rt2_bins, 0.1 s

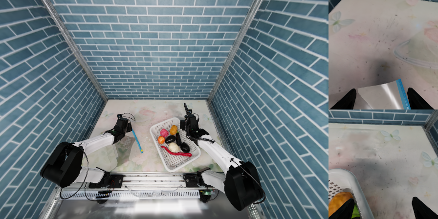R 357 -249 153, 78 -11 -62, -7 -99 9, 81. L 367 261 78, 71 24 -66, 30 -95 -3, 77. Camera -57 -61 801, 64 -1 -77, -1 -100 1

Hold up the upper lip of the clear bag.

0 125 138 128 127 134 128 35 127 122 125 124 134 133 103
